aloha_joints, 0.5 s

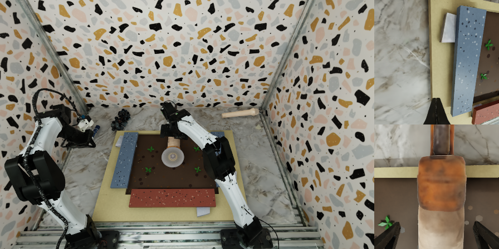R joints 33 139 128 -58 3 36, 468 -4 86, 32 14 -94, -2 -99 -15, 93. L joints 17 105 93 -72 20 16, 365 360 160, 19 -30 -94, -1 -95 30, 0. Camera -125 -61 897, 64 -2 -77, -2 -100 1
[0.304, 1.831, 1.622, -1.257, 0.347, 0.271, 0.00, 0.582, 2.431, 2.231, -1.017, 0.058, 0.622, 0.99]

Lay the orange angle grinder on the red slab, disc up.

[0.344, 1.830, 1.622, -1.250, 0.295, 0.301, 0.00, 0.579, 2.489, 2.226, -1.004, 0.061, 0.628, 1.00]
